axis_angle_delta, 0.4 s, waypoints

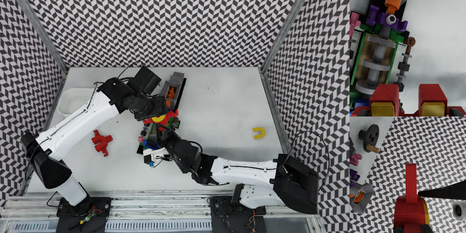R 241 4 212, 84 52 -15, -8 39 92, 14. L 292 13 238, 32 -36 -88, 3 -92 39, 68. Camera -119 -39 880, 52 -1 -85, -1 -100 1

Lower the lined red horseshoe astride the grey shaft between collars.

right position: 0.1 -0.3 -0.3; rotation: -0.13 0.48 -0.87 1.8; gripper: 0.0
left position: -1.8 3.8 5.6; rotation: -0.20 -0.90 -0.39 11.9; gripper: 6.8
